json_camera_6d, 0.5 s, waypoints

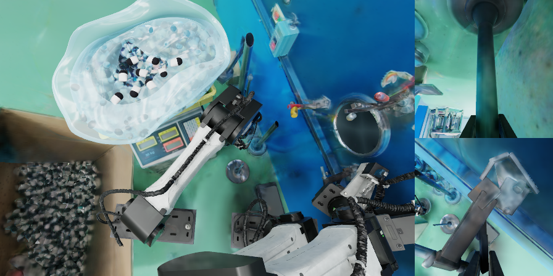R 318 135 510, 36 -16 92, 80 56 -21, 9. L 73 -58 935, -30 -18 94, -79 60 -13, 21. Camera 1071, -4 -32 -95
{"right": {"position": [0.318, 0.135, 0.510], "rotation": [0.478, -0.813, -0.333, 0.802, 0.558, -0.213], "gripper": 0.009}, "left": {"position": [0.073, -0.058, 0.935], "rotation": [0.537, 0.781, 0.320, -0.790, 0.598, -0.134], "gripper": 0.021}}

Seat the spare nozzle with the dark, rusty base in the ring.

{"right": {"position": [0.315, 0.138, 0.513], "rotation": [0.522, -0.790, -0.322, 0.781, 0.594, -0.194], "gripper": 0.000}, "left": {"position": [0.111, -0.081, 0.838], "rotation": [0.667, 0.651, 0.362, -0.707, 0.706, 0.033], "gripper": 0.000}}
